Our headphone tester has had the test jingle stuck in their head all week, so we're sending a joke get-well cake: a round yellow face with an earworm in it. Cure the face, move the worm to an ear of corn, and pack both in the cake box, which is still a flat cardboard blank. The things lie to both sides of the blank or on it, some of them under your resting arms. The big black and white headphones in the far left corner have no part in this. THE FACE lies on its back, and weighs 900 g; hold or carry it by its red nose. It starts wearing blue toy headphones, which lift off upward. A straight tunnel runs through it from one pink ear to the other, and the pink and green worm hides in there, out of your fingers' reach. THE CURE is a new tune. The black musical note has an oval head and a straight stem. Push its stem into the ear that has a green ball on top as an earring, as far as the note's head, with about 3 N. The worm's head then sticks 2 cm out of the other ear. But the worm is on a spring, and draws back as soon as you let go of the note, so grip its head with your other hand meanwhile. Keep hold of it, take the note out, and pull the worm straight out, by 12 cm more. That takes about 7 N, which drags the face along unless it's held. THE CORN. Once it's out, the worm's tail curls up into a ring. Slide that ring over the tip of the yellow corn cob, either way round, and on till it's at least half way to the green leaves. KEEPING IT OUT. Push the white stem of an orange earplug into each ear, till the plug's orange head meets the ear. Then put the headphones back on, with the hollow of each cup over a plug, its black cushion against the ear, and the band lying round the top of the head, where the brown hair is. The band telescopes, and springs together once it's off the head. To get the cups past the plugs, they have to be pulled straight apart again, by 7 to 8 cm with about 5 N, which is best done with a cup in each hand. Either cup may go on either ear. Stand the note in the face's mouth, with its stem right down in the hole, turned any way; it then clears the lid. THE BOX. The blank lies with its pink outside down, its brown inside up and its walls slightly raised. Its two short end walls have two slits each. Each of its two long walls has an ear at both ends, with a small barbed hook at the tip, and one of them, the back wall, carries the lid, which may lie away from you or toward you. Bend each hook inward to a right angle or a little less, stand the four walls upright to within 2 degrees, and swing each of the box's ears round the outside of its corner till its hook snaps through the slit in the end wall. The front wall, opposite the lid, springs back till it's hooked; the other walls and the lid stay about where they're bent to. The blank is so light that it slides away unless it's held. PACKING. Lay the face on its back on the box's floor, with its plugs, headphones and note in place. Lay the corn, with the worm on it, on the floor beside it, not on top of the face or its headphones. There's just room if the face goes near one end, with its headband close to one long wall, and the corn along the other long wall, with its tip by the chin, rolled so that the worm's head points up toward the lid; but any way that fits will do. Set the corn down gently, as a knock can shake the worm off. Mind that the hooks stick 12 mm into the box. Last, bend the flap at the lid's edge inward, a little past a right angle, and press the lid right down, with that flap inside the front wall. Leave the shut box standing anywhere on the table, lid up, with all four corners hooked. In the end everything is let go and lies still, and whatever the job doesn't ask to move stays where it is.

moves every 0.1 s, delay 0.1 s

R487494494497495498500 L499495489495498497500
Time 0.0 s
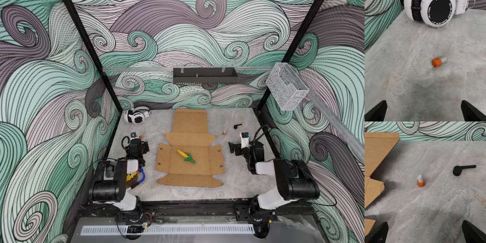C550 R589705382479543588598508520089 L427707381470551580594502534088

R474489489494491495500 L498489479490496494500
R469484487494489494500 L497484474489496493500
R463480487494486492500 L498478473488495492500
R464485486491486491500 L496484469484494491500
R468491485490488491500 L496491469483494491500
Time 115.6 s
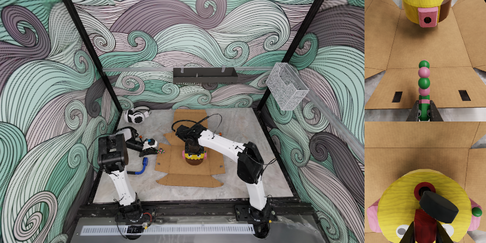C550 R522699357506598520600495494022 L466706363583555497496501400012

R494501498498500504490 L496510491494501503490
R496501498499500503490 L496510492494501503490
R497501498 L496510492494501503490
R497501498 L497509493495500502490
R496500499 L497508494496500502490
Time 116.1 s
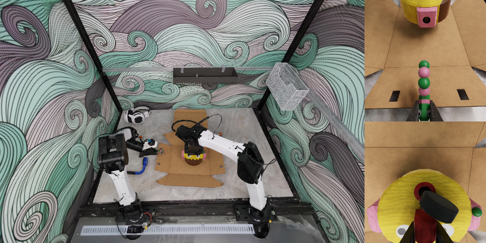C550 R521700357505598520600496494022 L466707363583556496496500400012

R496499499 L497507494496500502490
R496499499 L497507494496500502490
R496499499 L498507494496500502490
R496499499 L498507494496500502490
R496499499 L498507494496500502490
R496499499 L498507494496500502490
R497499499 L498507494496500502490
L498506494496500501490
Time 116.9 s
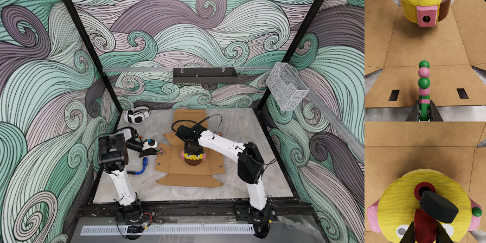C550 R520700357504598520600497494022 L465708363582556496495499400012

L499505495496500501490
L499504497
L499502497
L500502497
L500501498
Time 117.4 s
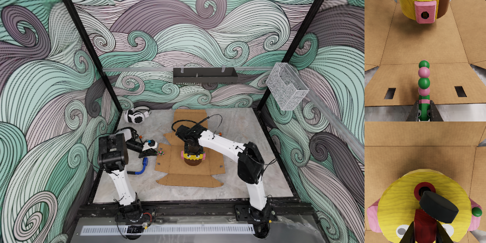C550 R520700357503598519600498494022 L465709362582557495495498400012

L500501498
L500501498
L500501498
L500501498
hold
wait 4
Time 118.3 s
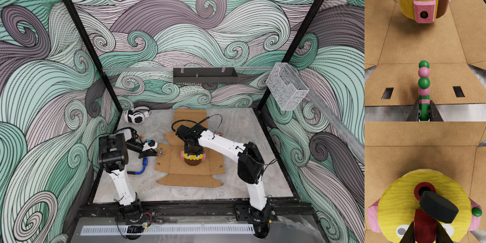C550 R520700357503598519600498494022 L465709361582557494495496400012

R495504501 L494491501
R490509501 L489482501
R486513502499500500490 L488470502502500500490
R482517503 L491462502504501501490
R480520503 L496457500505501501490
R479524503 L499455499506502501490
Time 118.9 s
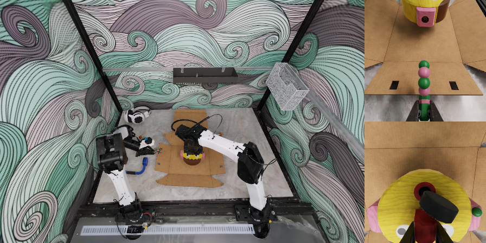C550 R518700358501598520600500493022 L461703362582557494497493400012

R482525501497499498490 L500457499507501501490
R486522501497499497490 L500468499506501501490
R490518502498500498490 L501473498505501501490
R492515502 L500475500506501501490
R494514500498500498490 L500474501507501501490
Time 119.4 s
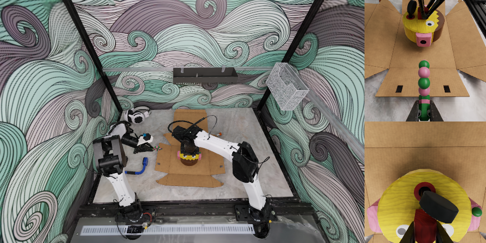C550 R515703358501598520600500494022 L461694361582557494497494400012

R494514500498499498490 L500474502507501501490
R494514500498499498490 L500475501507501501490
R494514500498499497490 L500477501507501501490
R494514500498499497490 L500477501507501501490
R494514500498499497490 L500477501507501502490
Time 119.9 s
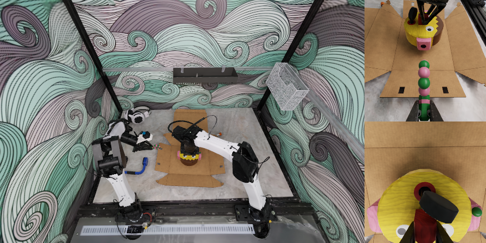C550 R514703358501598520600500494022 L461690362582557495497495400012

R495515500498499497490 L500480502508501502490
R496516500498499497490 L500483501507501501490
R497515499498499497490 L501486501506501501490
R497512499498499498490 L500487501506501501490
R497511499 L500487502507501501490
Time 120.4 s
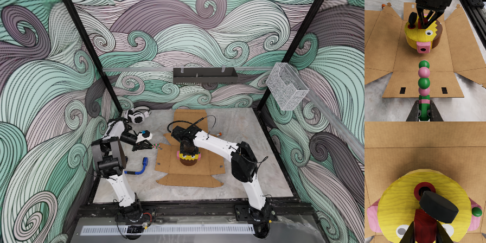C550 R514703358501598519600500494022 L461687362582558495497495400012

R497511499 L500487502507501501490
R497511499 L500487502507501501490
R497511499 L500487502507501501490
R498510500 L500487502507501501490
R498507500 L500487502507501501490
R499502500 L500488502506500501490
L500492501504500501490
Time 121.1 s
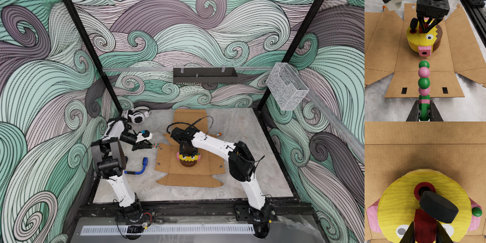C550 R513706358503598517600498494022 L461686362581558496497498400012

L501497501
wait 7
R499502499
R498505498
R498508498
R499510498
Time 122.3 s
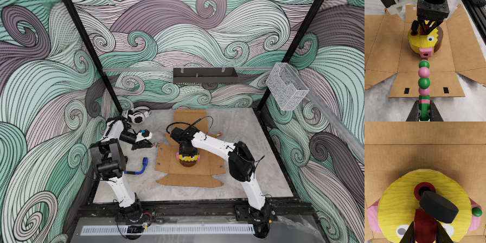C550 R513706358502598518600499495022 L461684362581559498497501400012

R502513498
R504516498
R506518497
R506517496498500497490
R506515497498500497490
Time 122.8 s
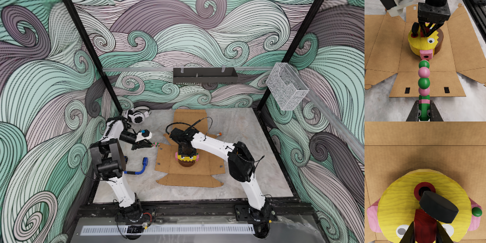C550 R511707358500598519600501495022 L461684362581559498497501400012

R506513497499500497490
R506512497499500497527
R506512497498500497527
R507512496498500497522
R509513494497500496500
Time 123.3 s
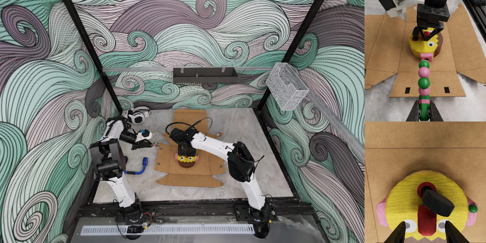C550 R510707359499598521600502495047 L461684362581559498497501400012

R511514492496500495500
R512514492496500495500
R512514491496500494500
R512514491496500494500
R513515491496500494500
R512514491496500495500
R512514491496500495500
R513515491495500494500
R513515490495500494500
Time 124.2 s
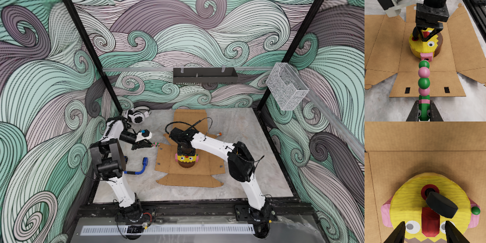C550 R509707360498597522600504495047 L461684362581559498497501400012

R513515490495500494500
R513504488495500494500
R513493486495500494500
R519484483496499494500
R527480480497498494500
R543490479499496494500
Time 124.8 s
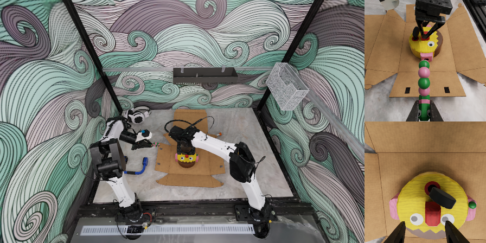C550 R509701360496597524600506496047 L461684362581559498497501400012

R555503480501493494500
R559517482501492493500
R555521489503491495495
R553521496505491496495
R553521495505490497500
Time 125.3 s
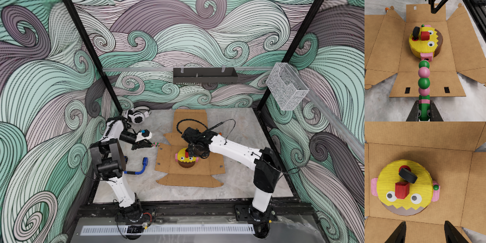C550 R525694353492595530600506505044 L461684362581559498497501400012

R538520496503493497500
R537520495503492497493
R540522494503491497493
R551526490503490496500
R539522492501493497500
